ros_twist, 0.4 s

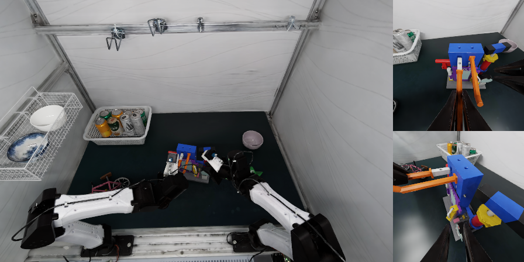R 271 -104 153, 52 71 -47, 82 -56 5, 22. L 234 19 194, 85 -20 -49, -22 -97 0, 10. Camera -138 -58 879, 65 -1 -76, -2 -100 -1

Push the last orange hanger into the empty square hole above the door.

right_twist: {linear: {x: 0.000, y: 0.000, z: 0.000}, angular: {x: 0.00, y: 0.00, z: 0.00}}
right_gripper: {position: 0.022}
left_twist: {linear: {x: 0.015, y: -0.002, z: 0.002}, angular: {x: 0.00, y: 0.00, z: 0.01}}
left_gripper: {position: 0.004}
